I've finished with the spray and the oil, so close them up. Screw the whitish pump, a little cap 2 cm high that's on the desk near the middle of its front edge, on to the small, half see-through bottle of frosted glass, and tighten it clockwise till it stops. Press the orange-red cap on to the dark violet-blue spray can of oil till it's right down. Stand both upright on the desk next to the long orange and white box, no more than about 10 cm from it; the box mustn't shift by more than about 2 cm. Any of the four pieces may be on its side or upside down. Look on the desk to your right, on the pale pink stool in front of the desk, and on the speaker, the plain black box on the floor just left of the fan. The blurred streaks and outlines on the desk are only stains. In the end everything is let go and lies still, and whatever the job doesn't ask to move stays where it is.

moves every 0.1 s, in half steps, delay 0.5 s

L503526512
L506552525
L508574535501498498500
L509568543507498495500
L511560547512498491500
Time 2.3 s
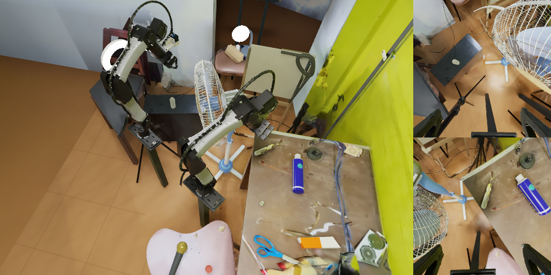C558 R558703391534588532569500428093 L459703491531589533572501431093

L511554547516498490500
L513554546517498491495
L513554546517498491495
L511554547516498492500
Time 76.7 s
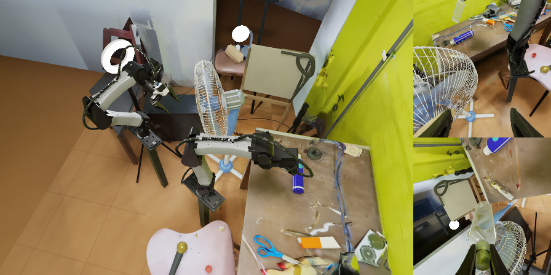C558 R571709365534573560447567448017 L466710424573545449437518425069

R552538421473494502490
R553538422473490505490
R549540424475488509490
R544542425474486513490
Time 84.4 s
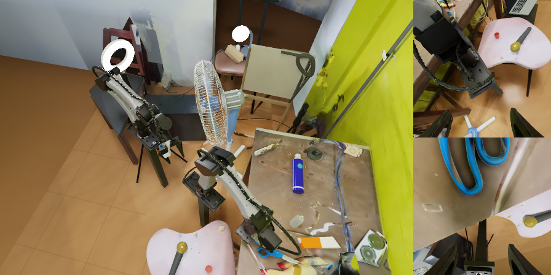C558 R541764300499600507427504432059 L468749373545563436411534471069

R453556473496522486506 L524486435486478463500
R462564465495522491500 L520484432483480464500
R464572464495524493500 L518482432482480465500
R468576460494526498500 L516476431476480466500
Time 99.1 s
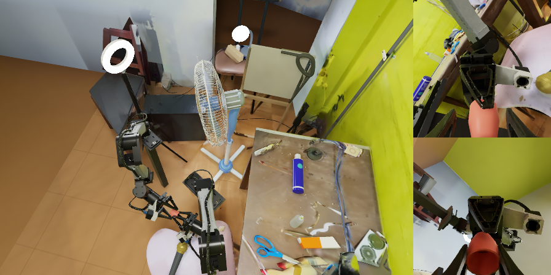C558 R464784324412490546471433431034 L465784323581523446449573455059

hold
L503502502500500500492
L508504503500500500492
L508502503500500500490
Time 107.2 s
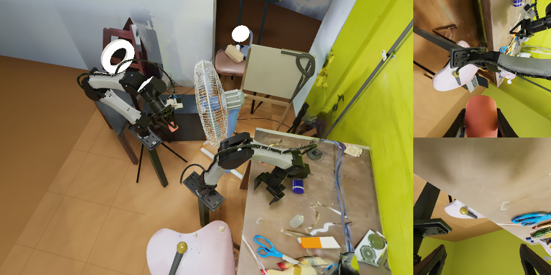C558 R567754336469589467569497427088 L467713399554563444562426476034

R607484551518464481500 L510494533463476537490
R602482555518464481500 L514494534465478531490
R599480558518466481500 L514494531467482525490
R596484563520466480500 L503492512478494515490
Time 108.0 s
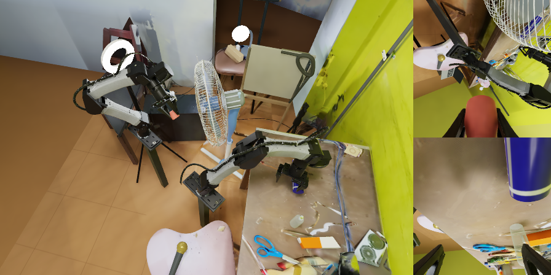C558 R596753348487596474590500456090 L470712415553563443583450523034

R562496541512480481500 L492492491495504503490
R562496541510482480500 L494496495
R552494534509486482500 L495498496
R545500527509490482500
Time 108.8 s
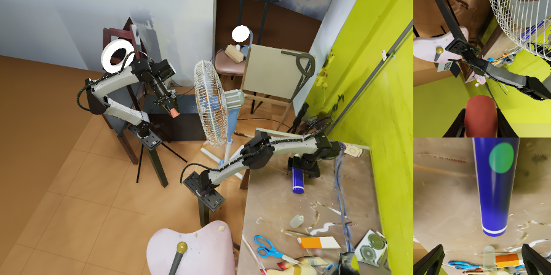C558 R609754359496599484597500475090 L470711415551561439585455526034

R542518521506494482500
R542510521506494482500
R541502519506494482500
R538500517505496484500
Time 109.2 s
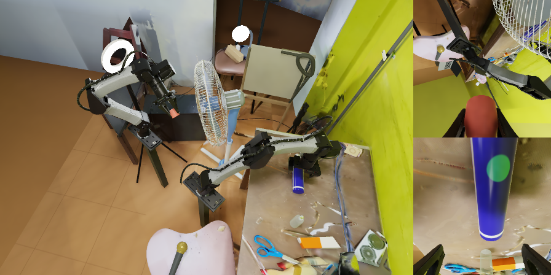C558 R610755360498599486597499477090 L469711415550561439586456526034

R533500516504496485500
R533500516504496485500
R533500516504496485500
R530500514503498487500
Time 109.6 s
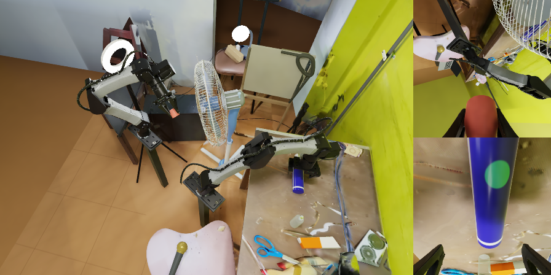C558 R611757361499599487597498478090 L469711415550561439586455526034

R523500510502498491500
R515500504501500493500
R509498502
R506494499
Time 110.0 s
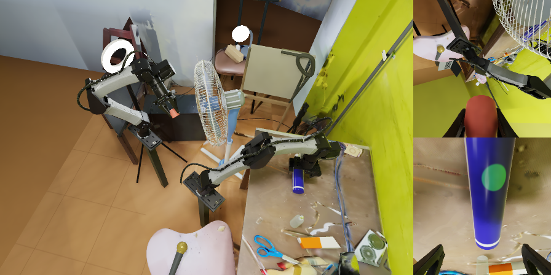C558 R613757361501599488598496479090 L469711415550561439586455526034

R500494500
R498494499
R497494498
R497494498
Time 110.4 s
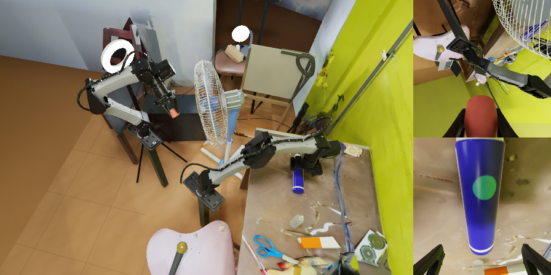C558 R615758363504599488598493480090 L469711415550561439586455526034

R498494499
R498494499
R498494499
R500494500
R500496500
R500496500
R497522498
R492544497
R492546497
R507536498
R517522498500500490500
R520518498500500490500
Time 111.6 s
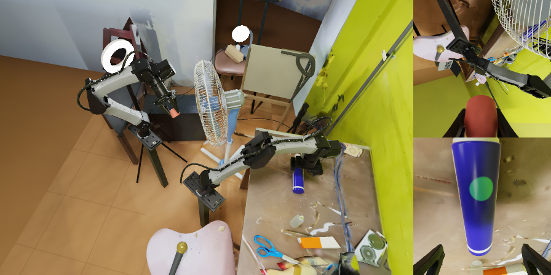C558 R615759363505599488598493480090 L470711415551561439586455526034

R515514497501500493500
R511514496501500493493
R508516493501500496493
R505516494
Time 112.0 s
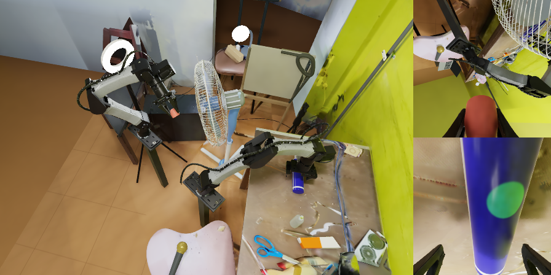C558 R612768362502599488598496480090 L470711415551561439586455526034

R508512493
R506512492
R503512492500500500494
R505512491500500500494
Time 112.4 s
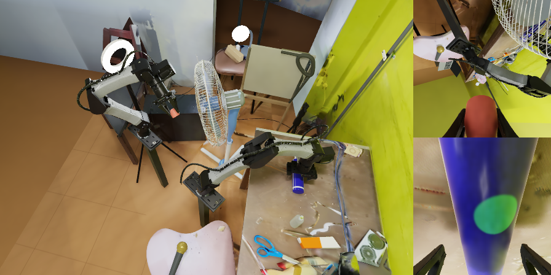C558 R613771362504599488598494480084 L470711415551561439586455526034

R503510492500500500492
R503510492500500500495
R501510493
R499508492
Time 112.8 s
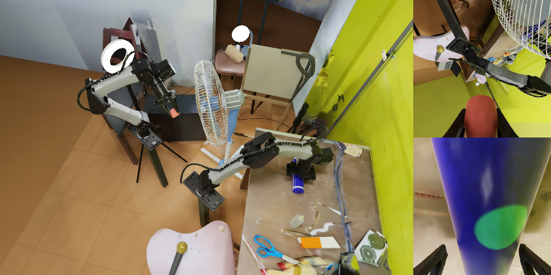C558 R614773362505599488598493480081 L470711415551561439586455526034

R499508492
R499508492
R498508493499500502495
R498508496499500502495
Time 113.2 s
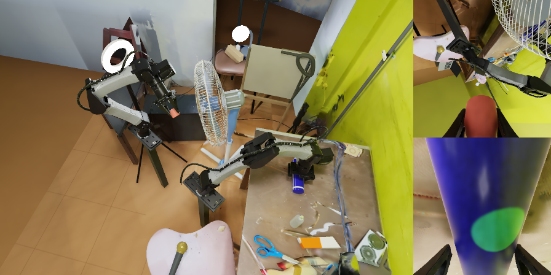C558 R614773363506599488598492480074 L470711415551561439586455526034

R500506497
R500504497
R500504497
R500504497
R500504497499500502494
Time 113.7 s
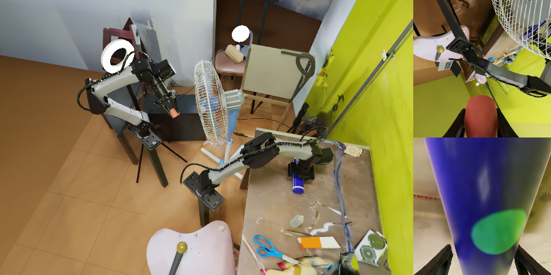C558 R614773362505599488598492480069 L470711415551561439586455526034

R500504497499500502494
hold
hold
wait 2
R502502501500500500460
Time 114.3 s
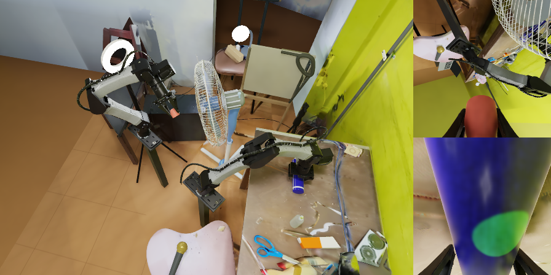C558 R614773362506599488598492480064 L470711415551561439586455526034

R502500501501500498460
R502498501501500498460
R502498501500500500460
R500498500500500500460
hold
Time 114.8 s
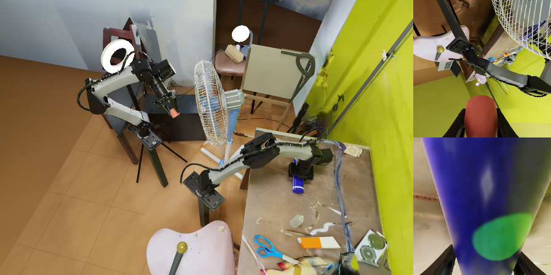C558 R614774362505599488598492480048 L470711415551561439586455526034

hold
hold
hold
R498468503503498500490
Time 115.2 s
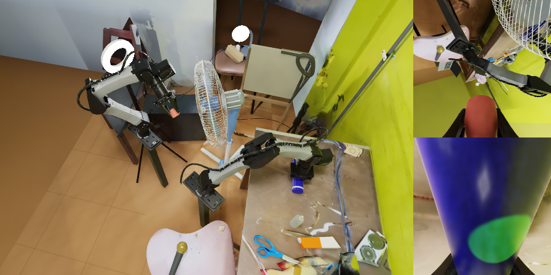C558 R614774362505599488598492480049 L470711415551561439586455526034

R496438505504498501490
R483414509510492500490
R472398516517490498490
R453392521521486499490
R458396521518488496490
R447396525522486495490
R438406527527482495490
R421416529531480496490
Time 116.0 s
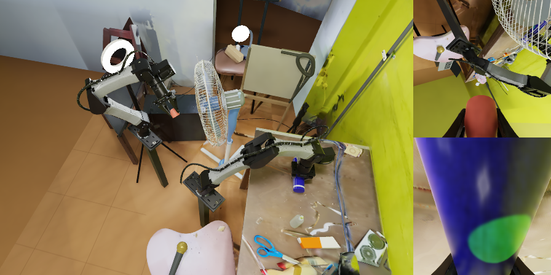C558 R613769362503599490598495482049 L470711415551561439586455526034

R416416533535478494490
R413418536537476491490
R413424539540476488490
R413432539540476485490
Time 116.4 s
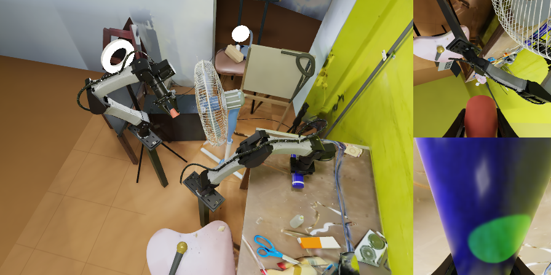C558 R607758364504600498599496488049 L470711415551561439586455526034

R415440537542476482490
R419440535544478476490
R423438533545480472490
R430426537542480467490
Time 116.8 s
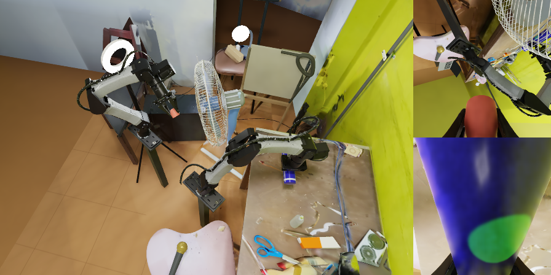C558 R594750367503599512600497497049 L470711415551561439586455526034

R437416542538480464490
R442412551533478465490
R441416555529478469490
R435422556526476477490
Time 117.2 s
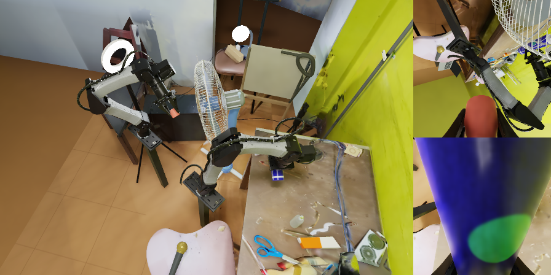C558 R579744368506596528600493504049 L470711415551561439586455526034

R427430557525476481490
R417436560524474486490
R411438557523472487490
R408442555523472487490
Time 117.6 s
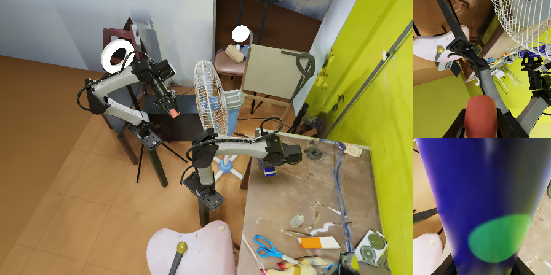C558 R570734371518590539597476510049 L470711415551561439586455526034

R405446553521472489490
R402452550522470492490
R399456548523470493490
R397464544524470496490
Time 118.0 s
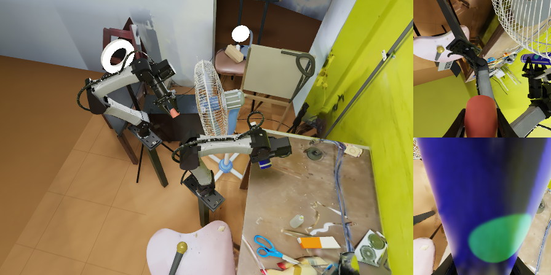C558 R560725377521586547593467519049 L470711415551561439586455526034

R394470541522470497490
R392476540520468500490
R392480537520468503490
R391490531519468508490
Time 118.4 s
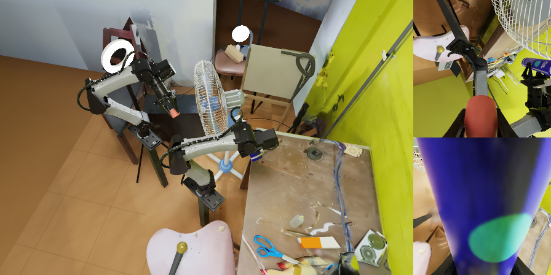C558 R548718383520582553587461529049 L470711415551561439586455526034

R391496526517470511490
R391506521515470517490
R394512518514472521490
R400524513508476529490
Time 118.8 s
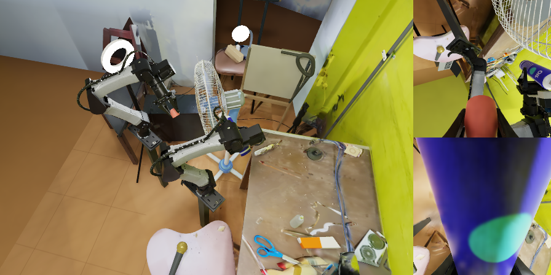C558 R533716387513580559582458539049 L470711415551561439586455526034

R406532510502476532490
R413542507496480538490
R418548504489484540490
R429554500483490540490 L507504495
